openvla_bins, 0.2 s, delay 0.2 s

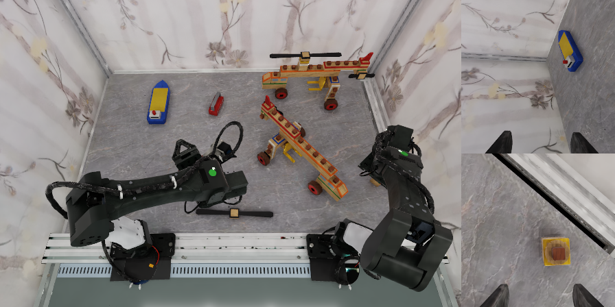R 471 59 846, 37 18 91, 65 65 -39, 57. L -132 -13 743, -42 -65 63, 24 59 77, 49. Camera 879, -2 -47 -88

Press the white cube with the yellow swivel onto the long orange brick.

130 130 132 129 128 129 152 128 128 128 128 128 128 130
